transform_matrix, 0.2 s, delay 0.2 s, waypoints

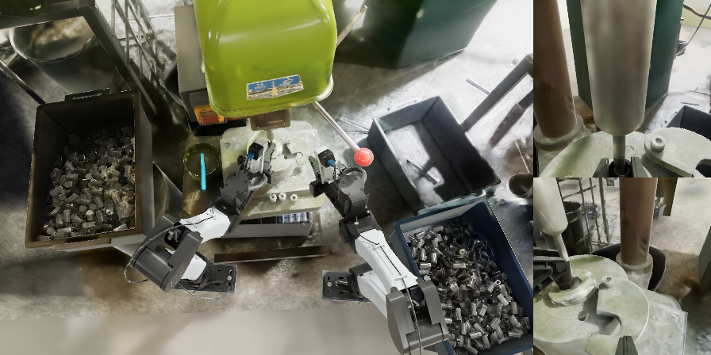R 309 -71 181, 80 54 -24, 56 -83 -1, 0. L 345 45 179, 91 -41 -7, -41 -91 3, 16. Camera -102 -1 1170, 34 5 -94, 7 -100 -3
right matrix: 0.204 0.558 0.805 0.309 0.130 -0.830 0.542 -0.071 0.970 -0.006 -0.242 0.181; gripper: 0.000
left matrix: 0.078 -0.413 0.908 0.345 0.000 -0.910 -0.414 0.045 0.997 0.032 -0.071 0.179; gripper: 0.016

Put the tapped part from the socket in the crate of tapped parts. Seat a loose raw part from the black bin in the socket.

right matrix: 0.207 0.544 0.813 0.309 0.122 -0.839 0.531 -0.071 0.971 -0.011 -0.241 0.181
left matrix: 0.081 -0.418 0.905 0.349 0.002 -0.908 -0.420 0.042 0.997 0.036 -0.073 0.167; gripper: 0.000
